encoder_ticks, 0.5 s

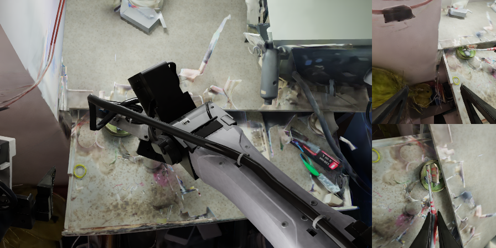R joints 31 108 75 -33 1 -42, 375 -3 67, 36 21 -91, 91 -31 28, 10. L joints 3 56 18 1 11 8, 296 211 93, 80 -15 -58, -18 -98 0, 91. Camera 147 3 718, 34 -10 -93, -3 -100 9
2406,3273,2903,1668,2061,1566,10,2078,2685,2256,2055,2174,2137,91

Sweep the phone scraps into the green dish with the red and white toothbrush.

2367,3219,2866,1626,2010,1544,0,2078,2685,2256,2055,2174,2137,92
